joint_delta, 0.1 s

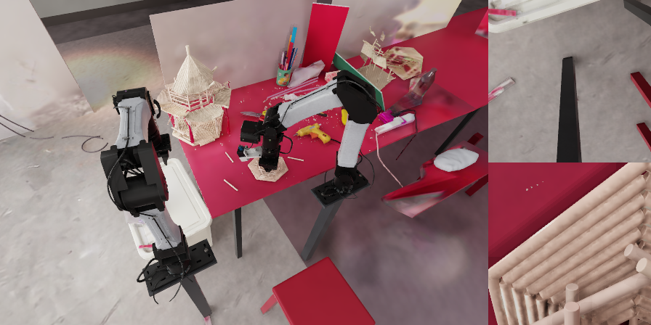R joints 50 96 57 -51 0 -1, 178 -101 37, 0 0 -100, 77 -63 0, 4. L joints -12 91 85 -84 0 1, 268 253 176, -1 0 -100, -22 -97 0, 32. Camera -323 254 836, 56 -28 -78, -46 -89 0

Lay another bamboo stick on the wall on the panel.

R500497500500501501496 L500500500500500500501
